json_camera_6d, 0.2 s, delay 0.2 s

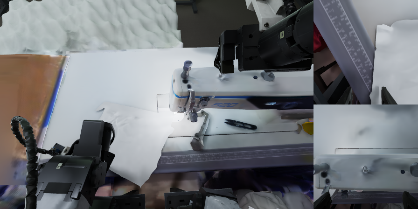R 170 -86 305, -2 -4 100, 100 -5 2, 93. L -184 188 465, -31 31 90, 39 -82 42, 40. Camera 538, 2 -45 -89
{"right": {"position": [0.170, -0.086, 0.305], "rotation": [-0.045, -0.998, -0.036, 0.999, -0.046, 0.021], "gripper": 0.093}, "left": {"position": [-0.184, 0.188, 0.465], "rotation": [-0.866, -0.482, -0.132, 0.393, -0.820, 0.417], "gripper": 0.040}}

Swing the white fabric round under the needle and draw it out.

{"right": {"position": [0.169, -0.086, 0.305], "rotation": [-0.045, -0.998, -0.036, 0.999, -0.046, 0.022], "gripper": 0.093}, "left": {"position": [-0.184, 0.174, 0.439], "rotation": [-0.863, -0.487, -0.135, 0.399, -0.821, 0.409], "gripper": 0.040}}
